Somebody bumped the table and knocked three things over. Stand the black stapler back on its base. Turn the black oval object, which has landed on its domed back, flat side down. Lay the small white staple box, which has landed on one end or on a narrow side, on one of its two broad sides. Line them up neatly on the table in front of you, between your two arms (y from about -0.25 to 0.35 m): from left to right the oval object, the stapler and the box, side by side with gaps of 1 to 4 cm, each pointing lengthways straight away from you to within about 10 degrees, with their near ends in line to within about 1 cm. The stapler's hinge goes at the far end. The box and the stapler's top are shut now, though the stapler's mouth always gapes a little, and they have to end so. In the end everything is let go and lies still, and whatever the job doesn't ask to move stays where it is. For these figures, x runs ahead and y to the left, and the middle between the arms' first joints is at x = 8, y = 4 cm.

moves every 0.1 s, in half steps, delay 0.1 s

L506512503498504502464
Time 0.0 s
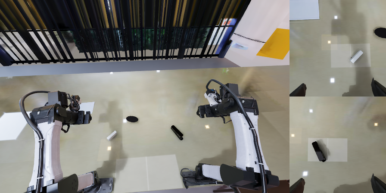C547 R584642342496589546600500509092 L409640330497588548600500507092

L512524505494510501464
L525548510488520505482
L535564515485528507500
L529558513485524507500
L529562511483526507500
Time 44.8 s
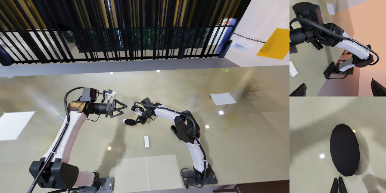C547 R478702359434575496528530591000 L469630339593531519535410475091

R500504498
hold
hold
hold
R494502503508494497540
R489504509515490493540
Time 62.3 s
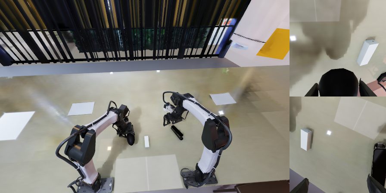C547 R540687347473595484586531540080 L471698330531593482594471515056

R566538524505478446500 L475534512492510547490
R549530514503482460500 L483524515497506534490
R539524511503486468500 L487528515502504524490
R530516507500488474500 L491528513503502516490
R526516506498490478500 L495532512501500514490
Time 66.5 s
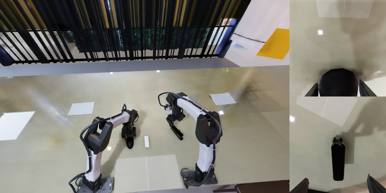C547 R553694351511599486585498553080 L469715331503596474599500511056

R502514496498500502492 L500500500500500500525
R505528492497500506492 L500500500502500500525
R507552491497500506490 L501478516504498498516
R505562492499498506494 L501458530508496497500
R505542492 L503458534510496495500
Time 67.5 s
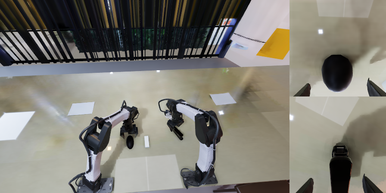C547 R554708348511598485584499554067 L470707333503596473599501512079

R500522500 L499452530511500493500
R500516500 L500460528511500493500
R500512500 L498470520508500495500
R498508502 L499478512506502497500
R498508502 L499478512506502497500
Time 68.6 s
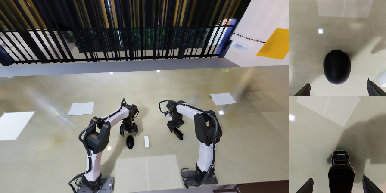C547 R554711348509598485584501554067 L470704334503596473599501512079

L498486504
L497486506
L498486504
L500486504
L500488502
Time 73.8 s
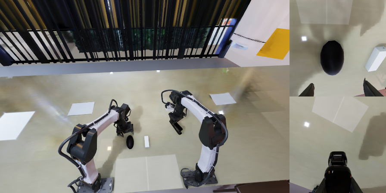C547 R546687348488598484585518549029 L468696332531594488594471518068

R426486472479520552490 L528454480513494445500
R426482472479522554490 L528450480513494445500
R426480472479522556490 L528450480513494445500
R426478474479522556490 L526450480511494443500
R426478474477522556490 L526450478511494443500
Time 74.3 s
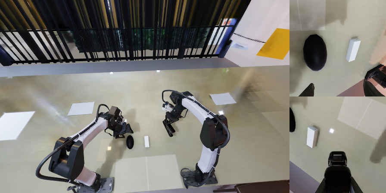C547 R533683345458588480580547538029 L470688329560580503579441518068

R426476474477522556490 L526448478509494443500
R426474472477520558490 L526446476509494443500
R426470470475520558490 L524446476507494442500
R426468468473520558490 L522446474505494442500
R425466465471518558490 L520446474503494442500
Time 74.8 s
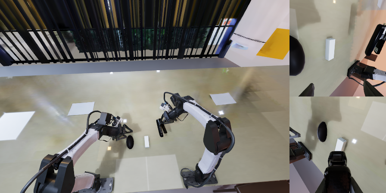C547 R520678344430569484565571526029 L472680327582555519554416510068

R427464462467516557490 L519446469499494442500
R431464460463516557490 L517448467495496441500
R435466456461514555490 L515452463491498443500
R438468453455514552490 L513460463487500445500
R446476449450510546490 L511470463480500450500
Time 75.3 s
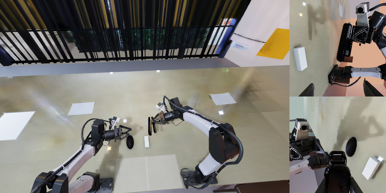C547 R505670343408538494535590525029 L474669325594516532520403490068

R460488448445506537490 L509482467470502457500
R472502455443504527490 L508492475467502463500
R487514465449502514490 L509506487466504477500
R488518473455502508490 L506518495465504487500
R488518479467502507490 L508512497476504494500
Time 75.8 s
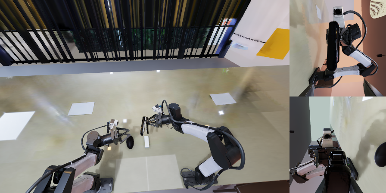C547 R497664338401515494514599509029 L474664321594497533498400495068

R485520483473502508490 L508508497484504497500
R487530489473504506490 L508508497490504499500
R488536495476506504490 L508508497492504499500
R488542497474506504490 L506506499494504499500
R488542499476506502490 L504504500
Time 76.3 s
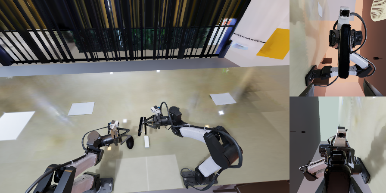C547 R494660335400503493503600506029 L474665321595498532497400501068

R494544501478506498490
R498544504480506494490
R502542504486504495490
R502540504488504495490
R502540504490504495490
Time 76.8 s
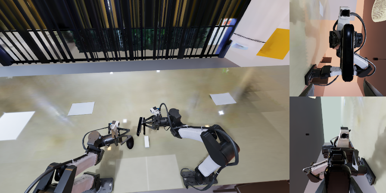C547 R493660335400502494502600500029 L475666321595498532497400502068

R502542502490502495490
R502534502492502495490
R500518502 L500496500
R500504502
L500496500
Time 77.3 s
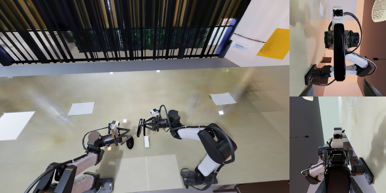C547 R493665336400504495504600496029 L475666321595498532497400503068

hold
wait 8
L517492508504502502500
L535488515506502504500
L552490525506500504500
L560496531508496503500
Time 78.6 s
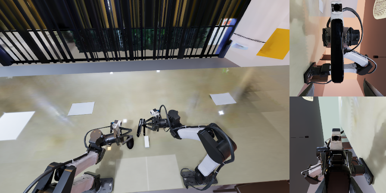C547 R493665336400504495504600496030 L480663321596498526498400501068

L561506537504492502500
L553510537502490502500
L537506533502488502500
L530506531502488502500
L528506528502490502500
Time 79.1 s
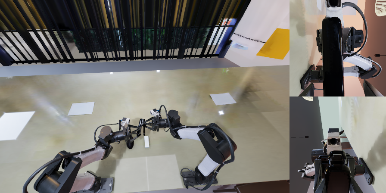C547 R493665336400504495504600496030 L491663324597499526498400501068

L526510526502492502500
L520510522502492502500
L516510519502492502500
L515508517502494502500
L507510517502494502500
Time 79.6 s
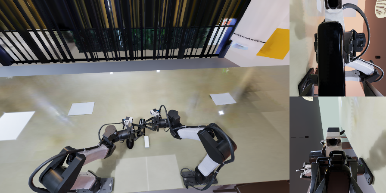C547 R493665336400504495504600496030 L496663326596499528498400501068

L499514514502494502500
L495516512500494504500
L491520509498494504500
L491520509498494504500
L493520509498494504500
L493520507498494504500
L493520507498494504500
L493520507498494504500
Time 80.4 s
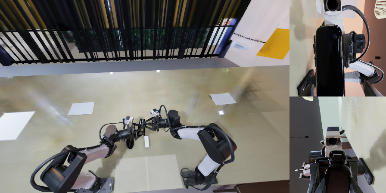C547 R493665336400504495504600496030 L496663327596498529498400501068

L493520507500494504500
L494520505
L496518502
L496514500
L496510500
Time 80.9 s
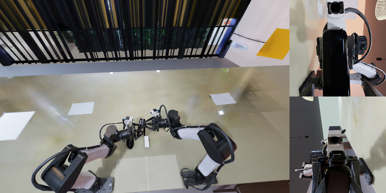C547 R493665336400504495504600496030 L496665327595500530500400500068

L498506500
hold
hold
hold
L498500500498500500460
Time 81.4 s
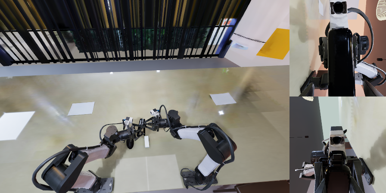C547 R493665336400504495504600496030 L496666327595500531500400501068

L500500500498500500460
L500500500500500500460
R502496500 L500502500498500500470
R502496500 L500502500498500500471
L500502500498500500471
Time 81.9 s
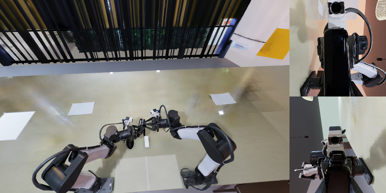C547 R493666336400504495504600496030 L496665327595500531500400500029

hold
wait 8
R500498500500500500525
R500498498500500500525
R500498500500500500515
L500484502
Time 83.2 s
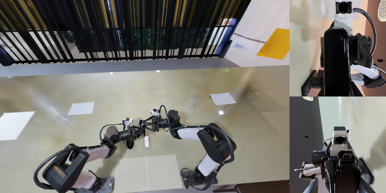C547 R493665336400504495504600496053 L496668327595502531501400503029

L500484502
L500484502
R516498499 L500484502
R534498501 L500484502
R560496499 L500490502504500502490
R580496501 L500496502503500508490
R587496497 L500500502503502510490
R583492493500494500500 L500494504513502517490
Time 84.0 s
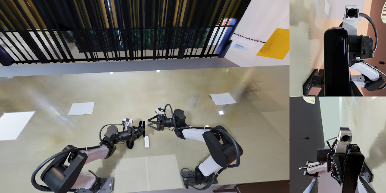C547 R504662338400503499503600496053 L495671327595508531505401509029

R581488489500492498500 L499494506516502523490
R579484489500490498500 L499492506520502528490
R551488486506490501500 L497494508523504532490
R521492488510490503500 L497500510523504538490
R505500490506490503500 L499504510524506542490
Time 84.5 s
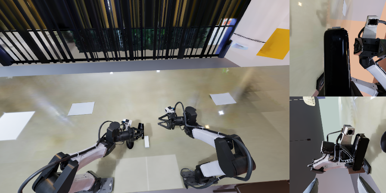C547 R517659337400504498504600494053 L493677326590532529529405516029

R503504494504494500500 L501504512526506544490
R502506498 L501506514526508546490
R502506500 L503508512524510546490
R502504502 L503512514524510548490
R502504502 L503520514520510550490
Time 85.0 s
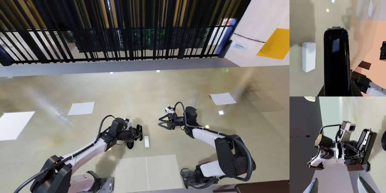C547 R518659336400503496503600497053 L490683326576559528558420513029

R500504504 L501530514516508552490
R500504504 L501534514512508551490
R500502504 L499534514512506551490
R500502504 L499534514510506553490
R500500504 L497534514510506553490
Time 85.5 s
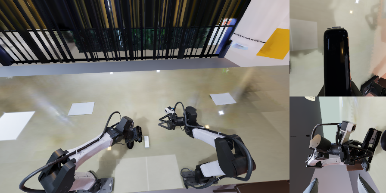C547 R518660336400503495504600497053 L489691326552582526582444510029

L497536516510506553490
L495536516510506553490
L493536515507504555490
L493536513507504555490
L493536515507504555490
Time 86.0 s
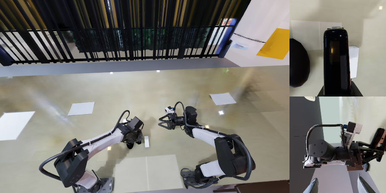C547 R518659337400503495504600497053 L487699326522595523597476508029

L495540514506504543490
L497538514508502529490
L497534508506502521490
L501528506505502514490
L504528502503502512490
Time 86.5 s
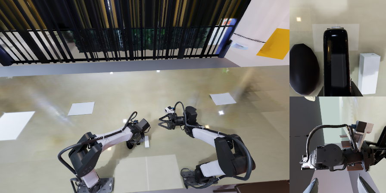C547 R518659337400503495504600497053 L486705328504597525600494507029

L504526500503502510490
L504526498503502510490
L502528496501502510490
L499532494499502512490
L499528494499502512490
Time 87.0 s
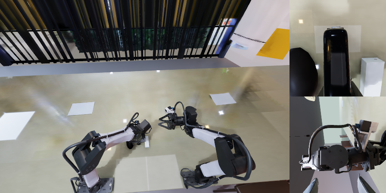C547 R518659337400503495504600497053 L486708329502597526600496507029

L499522494499502510490
L501516494501502508490
L501514494501502506490
L501514494501502506490
L499514492499502508490
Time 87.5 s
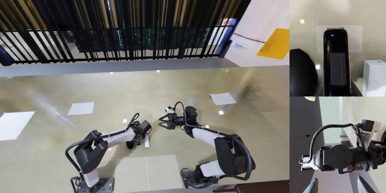C547 R518659337400503495504600497053 L486709329501597526600498506029

L499514492499502506490
L497510494
L496504496
L496504498
L496504498
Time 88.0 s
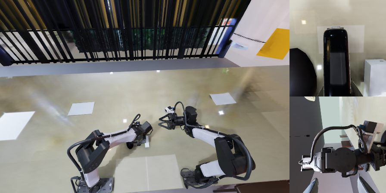C547 R518659337400503495504600497053 L486711328499596526600500506029

L498502498
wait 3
L503504494
L507508493
L509510489
L509510489
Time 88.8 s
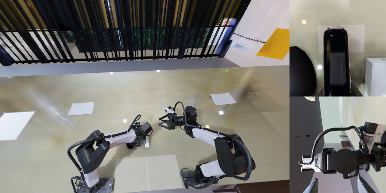C547 R518659337400503495504600497053 L487712327499596526600500505029

L505512492
L500512498
L498512500
L498512500
L498508500
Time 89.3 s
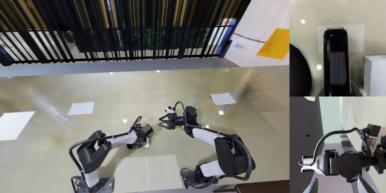C547 R518659337400503495504600497053 L487713326499597526600500505029

L498506500
L498504500
L498504500
L498504500
L498504500
L498504500
L498504500
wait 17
L502502498498500500516
L502502498498500500516
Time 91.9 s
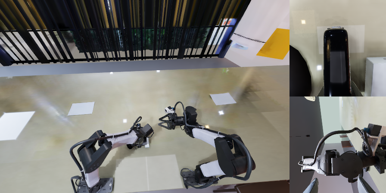C547 R518659337400503495504600497053 L487714326498596527600500505030

L502500498498500500514
L504494502
L504494502
L504494502
L516470501504502496500
L530446501507504493500
L531414495507502491500
L533382491509502489500
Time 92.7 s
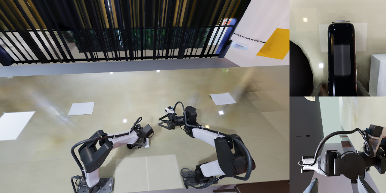C547 R518659337400503495504600496053 L486714323494597522600505505044

L534356499513500483500
L534346505518500479500
L525354510515500483500
L513364509513498487500
L511404513511498489500
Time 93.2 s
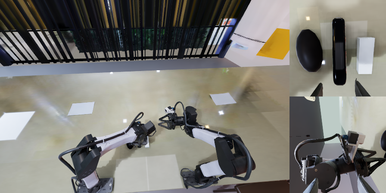C547 R518659337400503495504600496053 L487694320494597521600505505044

L509436515511498489500
L505456512511498491500
L505458510509498491500
L507458511511500491500
L507458511511500491500
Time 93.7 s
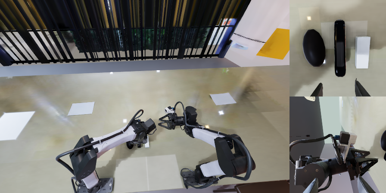C547 R518659337400503495504600496053 L487691320494597522600505505044

L507458511511500491500
L507458511511500491500
L507462511509500493500
L505470508508500495500
L503484506
L498496504
L498500504
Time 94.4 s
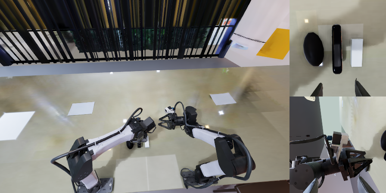C547 R518659337400503495504600496053 L488686321498597526600500505044

hold
hold
hold
hold
hold
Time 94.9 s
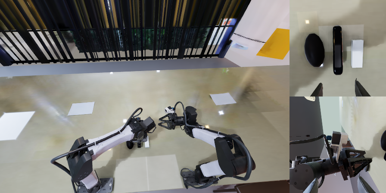C547 R518659337400503495504600496053 L488686322498596526600501505044

hold
hold
hold
hold
hold
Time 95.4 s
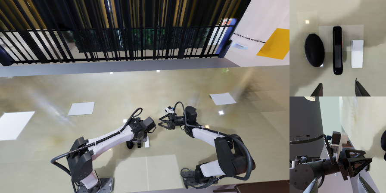C547 R518659337400503495504600496053 L488686322498596526600501505044

hold
hold
hold
hold
hold
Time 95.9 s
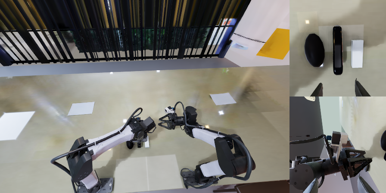C547 R518659337400503495504600496053 L488686322498596526600501505044

done
